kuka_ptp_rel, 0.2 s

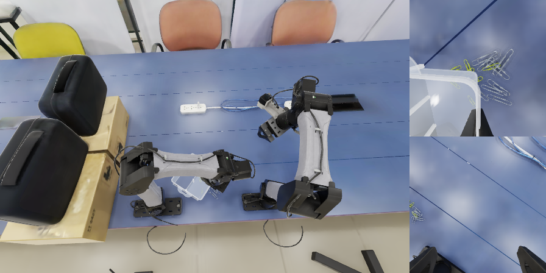R joints -16 66 77 -84 -19 -48, 220 -232 237, 36 25 -90, 58 -82 1, 92. L joints -81 90 63 -67 -12 -46, 77 -7 76, 21 12 -97, -57 -79 -22, 2. Camera -182 19 835, 54 0 -84, -5 -100 -3

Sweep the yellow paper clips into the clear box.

R: PTP_REL {A1 0.75, A2 -1.45, A3 -3.08, A4 0.02, A5 -1.03, A6 -4.35}
L: PTP_REL {A1 -5.22, A2 1.16, A3 1.08, A4 0.35, A5 -0.18, A6 0.20}
L: GRIP(0.0)
